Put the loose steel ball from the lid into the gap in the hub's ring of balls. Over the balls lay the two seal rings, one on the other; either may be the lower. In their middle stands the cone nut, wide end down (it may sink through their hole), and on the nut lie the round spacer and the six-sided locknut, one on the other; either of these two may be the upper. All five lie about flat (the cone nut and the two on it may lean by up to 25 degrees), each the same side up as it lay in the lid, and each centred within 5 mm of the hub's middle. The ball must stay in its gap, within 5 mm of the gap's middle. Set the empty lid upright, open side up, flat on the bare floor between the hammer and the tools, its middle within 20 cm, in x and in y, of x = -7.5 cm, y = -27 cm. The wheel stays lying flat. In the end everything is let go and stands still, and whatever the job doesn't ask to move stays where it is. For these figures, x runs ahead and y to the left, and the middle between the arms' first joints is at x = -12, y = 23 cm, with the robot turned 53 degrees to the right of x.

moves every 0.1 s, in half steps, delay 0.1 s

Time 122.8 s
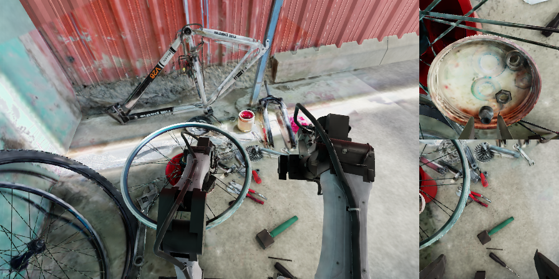C547 R563631337502587549600499496092 L487685355492599514585514449021

L500494500
L500494500
L500494500
L500496500
hold
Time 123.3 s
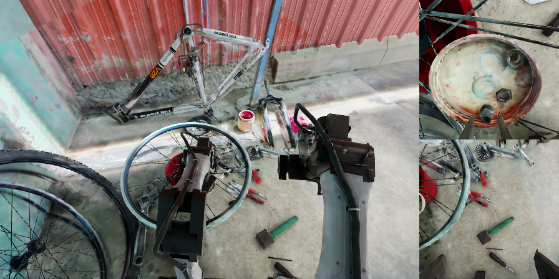C547 R563631337502587549600499496092 L487684355492599515585515449021

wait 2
L500502498496500499500
L499506494
L499508494494500499500
L499512496494500499500
L499516496492500499500
L499520496492500499500
L501522496492500501500
L501522496490500501500
L499524496490500501500
L499522496490500501500
L499522496490500499500
L498520498492500499500
L501520496492500501500
L500516498492500499500
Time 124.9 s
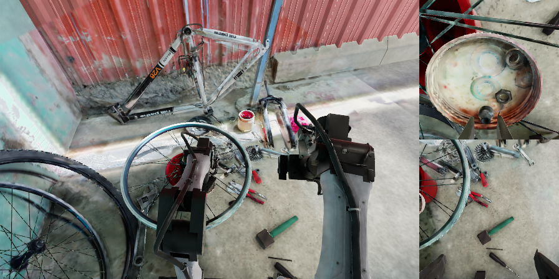C547 R563631337502587549600499496092 L487686354492599513584514448021

L500508498
hold
L499496504
L499496504
L499496506
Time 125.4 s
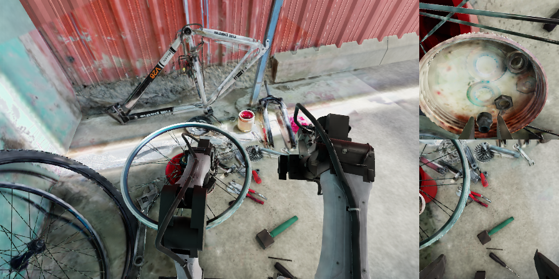C547 R563631337502587549600499496092 L487687354491599510584513447021

L499496506
L499496506
L499496504
hold
hold
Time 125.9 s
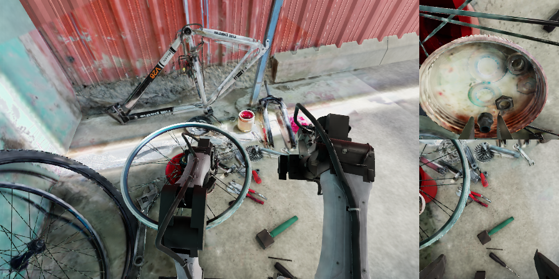C547 R563631337502587549600499496092 L487687354492599511584513447021

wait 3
L500500500502500500495
L500500500502500500495
L500500498500500500495
L500500498500500502495
L500500498500500502495
hold
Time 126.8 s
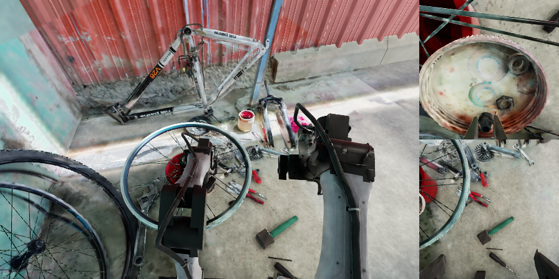C547 R563631337502587549600499496092 L487687354492599511584513447013

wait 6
L502498500
L501496504502500498500
L503494508
L505494509504500499500
L509484511508500499500
L510474515512498498500
L512456514510498499500
L513436512508498499500
L514420514508498499500
L512418516508498499500
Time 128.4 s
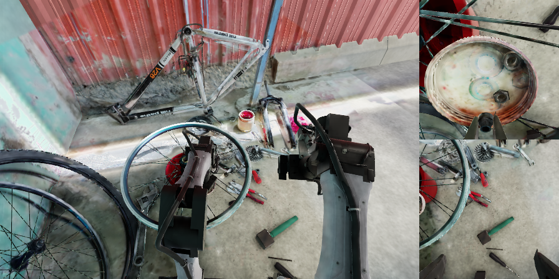C547 R563631337502587549600499496092 L488682354492599509584512447013

L510420515508498499500
L510424517506498499500
L496442544510496497500
L483464570515494494500
L474488581513492494500
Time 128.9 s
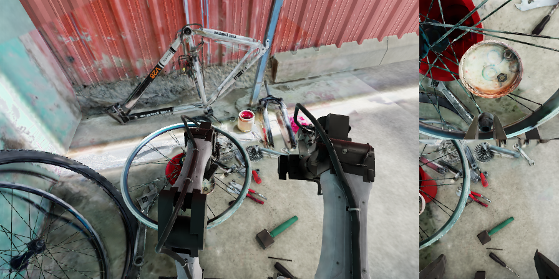C547 R563631337502587549600499496092 L489667360492599514585514449013

L461502582509490493500
L463500586511492491500
L463498586513494492500
L459506584517494490500
L458512577518492488500
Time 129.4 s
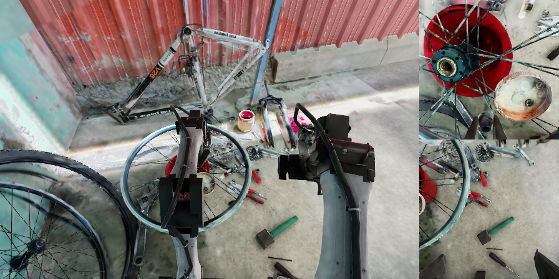C547 R563631337502587549600499496092 L480667376494597521589515456013

L459516565516492488500
L467514556513494490500
L476516545511496491500
L483518536511498493500
L486520530509500493500
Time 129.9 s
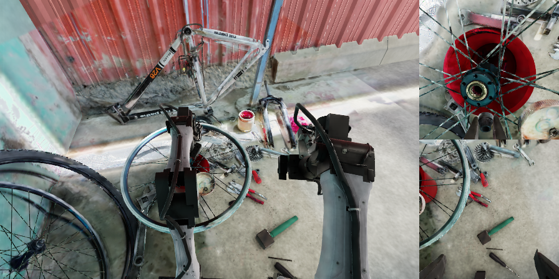C547 R563631337502587549600499496092 L473669385496595530592515463013

L485524520505500495500
L486530512501500494500
L489534509
L494540503497500496500
L496544501493500495500
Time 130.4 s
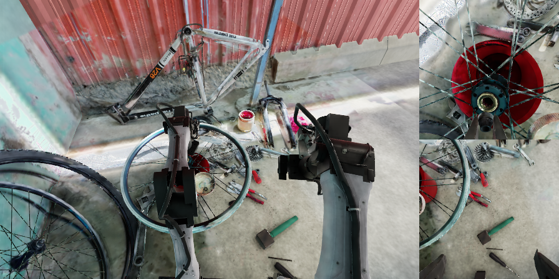C547 R563631337502587549600499496092 L471670389497593535592516464013

L496544498491500495500
L496536498492502497500
L496528498494502497500
L496524498
L496524498
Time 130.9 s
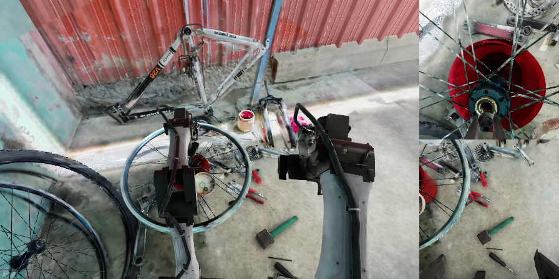C547 R563631337502587549600499496092 L472672389498594534592515464013

L496524498
L496524498
L498516500
L500508500
hold
hold
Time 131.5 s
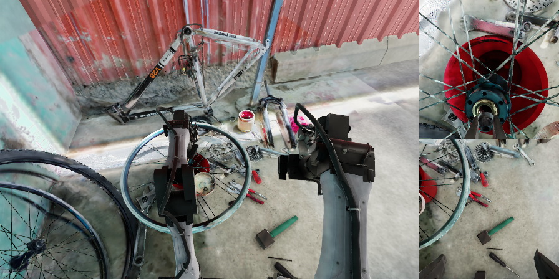C547 R563631337502587549600499496092 L471675389499595531592513463013

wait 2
L494500501
L490504503
L490506503
L494508503
L500510502
L502512500
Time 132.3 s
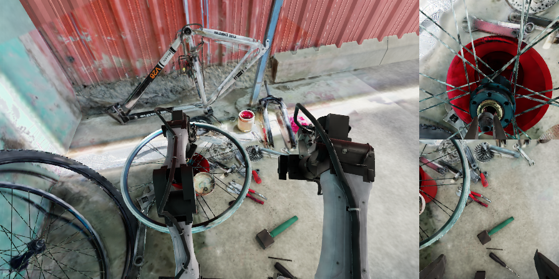C547 R563631337502587549600499496092 L470676389499595532592514463013

L502510500
L502508498
L502504500
L502504500
hold
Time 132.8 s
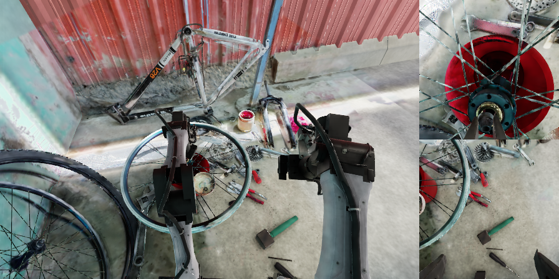C547 R563631337502587549600499496092 L470677389499595532592513463013

hold
L500504500
L502504500
L502504500
L502506500498500500500
L502506498
L500506500
L500506500
L502506500
L502506500
L500506500
L500506500
L502506500
L502506500
L502506500
L500506500
L500506500
L502504498
L502504496496500499500
L503504494
L505502493494500499500
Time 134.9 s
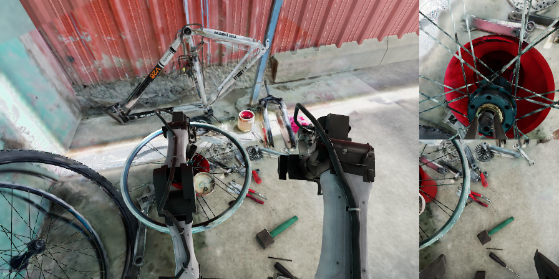C547 R563631337502587549600499496092 L470677389499595532592513463013

L505502491494500499500
L505500491
L505500489494500499500
L508500487494500499500
L506500487494500499500
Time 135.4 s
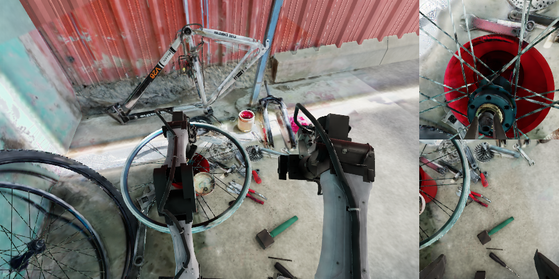C547 R563631337502587549600499496092 L470677389499595531592513463013

L505500489
L505500489
L505500489
L503500488
L503500488
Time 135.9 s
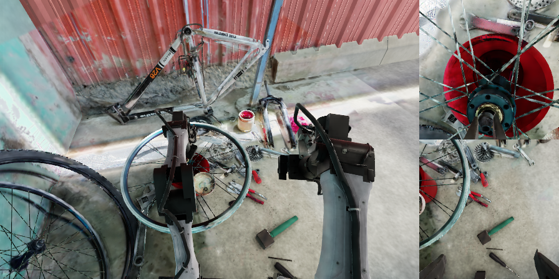C547 R563631337502587549600499496092 L470677389499595530592512463013

L501500492
L501500494
L501500494
L501500494
L501498492
L501496490
L501496490
L501496490
L501496490
L501496490
L501498490
L501496490
L501496490
L501496490
L502496488496498499500
L502494488
L500494488
L499494490
L499496490
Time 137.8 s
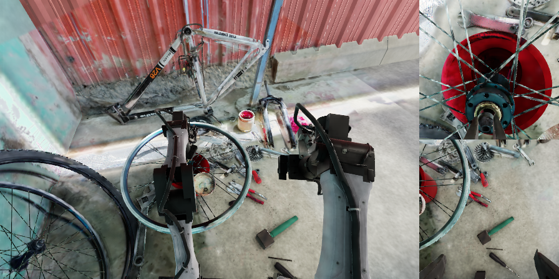C547 R563631337502587549600499496092 L470677388500596529592511463013

L501494490
L501496490
L499496490
L499496490
L499496490
L501498494490500501500
L501500496482500500500
L498502502480500501500
L497504506482500502500
L497506506480502501500
L499506504480502501500
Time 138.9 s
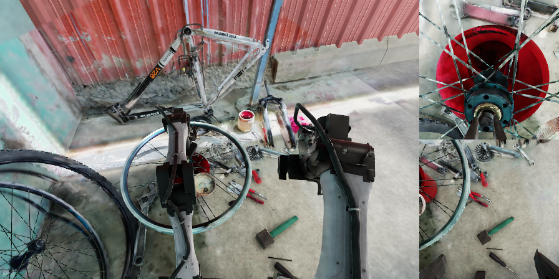C547 R563631337502587549600499496092 L470678387502599512592503462013

L498502516494502503500
L497500524503502504500
L497500520505502505500
L497500520507502505500
L497500520507502505500
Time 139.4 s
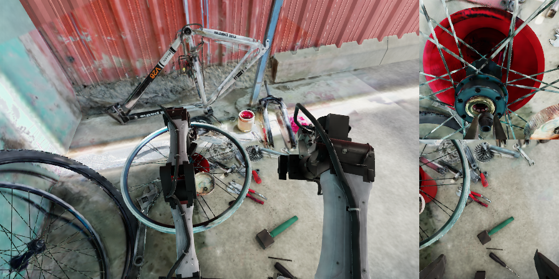C547 R563631337502587549600499496092 L470679386503600504592499461013

L497500520507502505500
L498498518508502503500
L498500516508502503500
L498500516508502503500
L498500514506502503500
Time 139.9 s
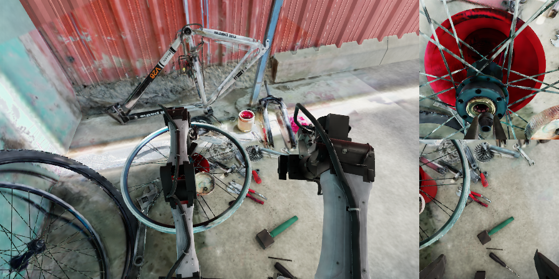C547 R563631337502587549600499496092 L470679387501600505592501461013

L498500512
L498500512
L499496510
L499490506
L499486504
L500482502
L500468502510500501500
L500452502514500502500
L500454502516500502500
L500454502516502502500
L500454500518502502500
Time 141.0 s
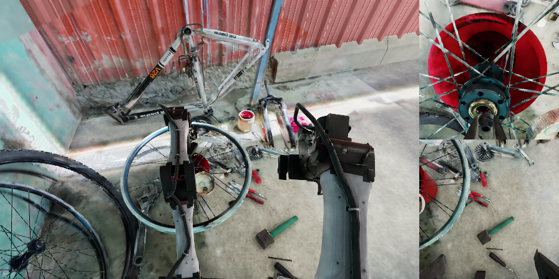C547 R563631337502587549600499496092 L470678388501600508592503461013

L500456498518502500500
L500456500520500501500
L500456498518500500500
L498456498520500501500
L498456498520500503500
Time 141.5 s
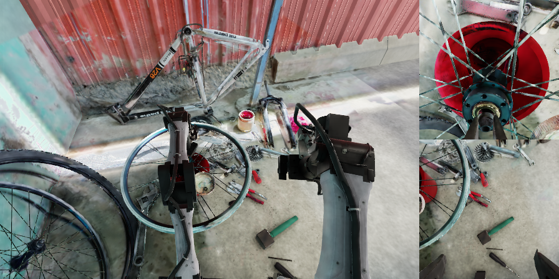C547 R563631337502587549600499496092 L470678389500599516592506461013

L498456498522500501500
L498458498522500501500
L499458496522500501500
L499456496522500501500
L499462494516500500500
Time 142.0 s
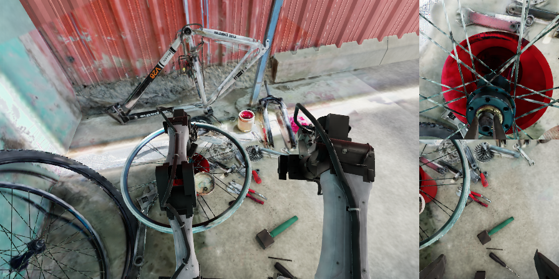C547 R563631337502587549600499496092 L470678390499596527592512462013

L499466492510500499500
L499470492506500501500
L499474492
L497478492
L499482492504500501500
